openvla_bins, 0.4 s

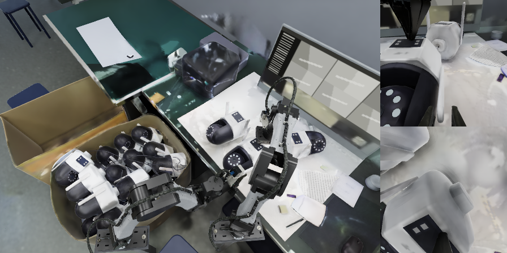R 309 69 955, -11 44 89, 99 10 7, 0. L 218 198 913, 84 -35 40, 52 72 -46, 20. Camera 981, -1 -55 -83

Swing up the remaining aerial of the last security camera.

128 128 128 128 128 128 0 128 129 128 128 128 128 55
